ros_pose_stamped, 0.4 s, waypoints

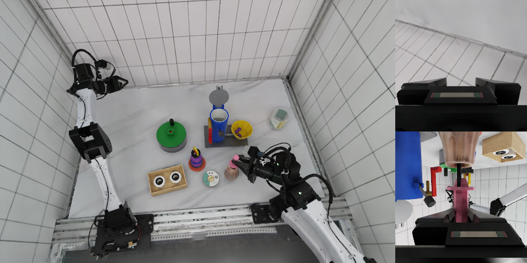R 171 -138 199, 54 80 -27, -83 56 0, 21. L 624 340 175, 63 -57 -53, 28 80 -53, 47. Camera -121 13 933, 50 -2 -86, -7 -100 -2
right_pose: {position: {x: 0.1714, y: -0.1378, z: 0.1985}, orientation: {x: -0.372, y: 0.704, z: 0.285, w: 0.534}}
right_gripper: {position: 0.0212}
left_pose: {position: {x: 0.6243, y: 0.3401, z: 0.1752}, orientation: {x: 0.027, y: 0.873, z: -0.315, w: 0.371}}
left_gripper: {position: 0.0472}

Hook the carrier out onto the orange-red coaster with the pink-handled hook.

right_pose: {position: {x: 0.1709, y: -0.1394, z: 0.1818}, orientation: {x: -0.374, y: 0.700, z: 0.283, w: 0.538}}
right_gripper: {position: 0.0077}
left_pose: {position: {x: 0.6243, y: 0.3403, z: 0.1753}, orientation: {x: 0.027, y: 0.873, z: -0.315, w: 0.372}}
left_gripper: {position: 0.0469}
